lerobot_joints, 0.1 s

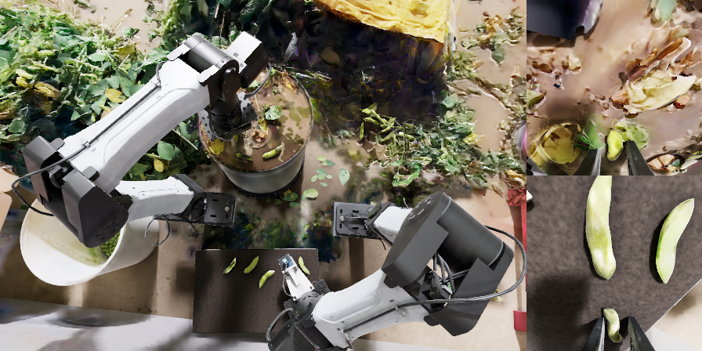R joints 141 98 45 -37 0 106, -194 -73 174, 1 -1 -100, 57 -82 1, 23. L joints -33 73 60 -78 0 -65, 161 125 331, -1 1 -100, 52 -86 -1, 25. Camera -71 5 927, 22 7 -97, 9 -99 -6
{"right_j1.pos": 140.9, "right_j2.pos": 98.4, "right_j3.pos": 45.0, "right_j4.pos": -37.4, "right_j5.pos": 0.0, "right_j6.pos": 105.7, "right_grip.pos": 24, "left_j1.pos": -33.1, "left_j2.pos": 72.9, "left_j3.pos": 60.3, "left_j4.pos": -78.2, "left_j5.pos": 0.1, "left_j6.pos": -64.6, "left_grip.pos": 26}

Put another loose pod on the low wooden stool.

{"right_j1.pos": 141.0, "right_j2.pos": 97.8, "right_j3.pos": 45.1, "right_j4.pos": -37.8, "right_j5.pos": 0.0, "right_j6.pos": 105.8, "right_grip.pos": 24, "left_j1.pos": -33.1, "left_j2.pos": 72.8, "left_j3.pos": 60.3, "left_j4.pos": -78.1, "left_j5.pos": 0.1, "left_j6.pos": -64.8, "left_grip.pos": 25}
